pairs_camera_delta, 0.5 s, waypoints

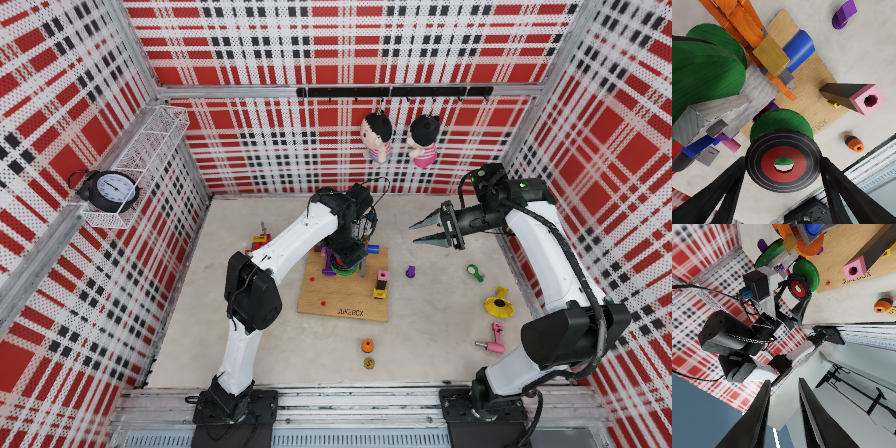R 184 24 672, -89 27 37, 33 94 11, 31. L 26 90 830, 11 54 83, 65 60 -47, 79. Camera 880, 0 -64 -77

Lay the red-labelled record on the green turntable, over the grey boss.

R: position x=+0 y=+0 z=+0 grip=+1 | L: position x=+4 y=-4 z=+9 rotation rx=+0.0 ry=+2.3 rz=+0.4 grip=-41
